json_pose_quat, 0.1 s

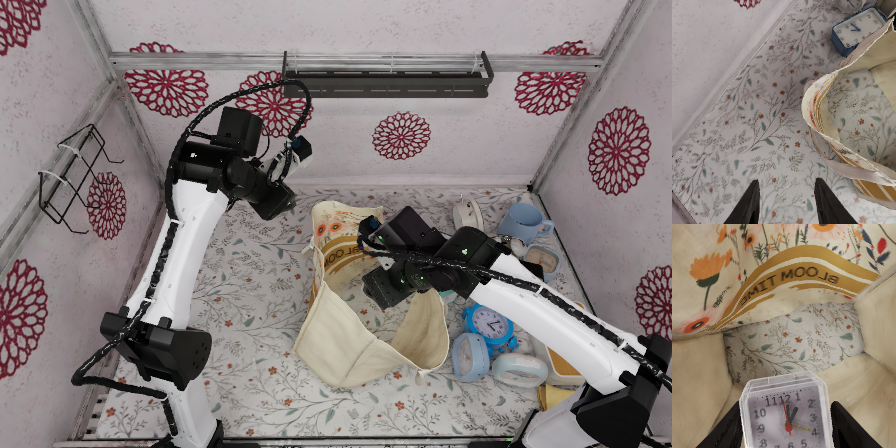R 260 -30 251, 39 31 -87, 59 -81 -3, 61. L 402 157 334, 49 -36 -80, -76 -63 -18, 41. Camera -128 62 891, 64 -1 -77, -1 -100 0
{"right": {"position": [0.260, -0.030, 0.251], "rotation": [0.092, -0.920, -0.296, -0.239], "gripper": 0.061}, "left": {"position": [0.402, 0.157, 0.334], "rotation": [0.053, 0.846, -0.427, 0.314], "gripper": 0.041}}

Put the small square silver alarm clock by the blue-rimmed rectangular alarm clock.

{"right": {"position": [0.269, -0.045, 0.321], "rotation": [0.098, -0.918, -0.304, -0.234], "gripper": 0.041}, "left": {"rotation": [0.054, 0.846, -0.427, 0.315]}}
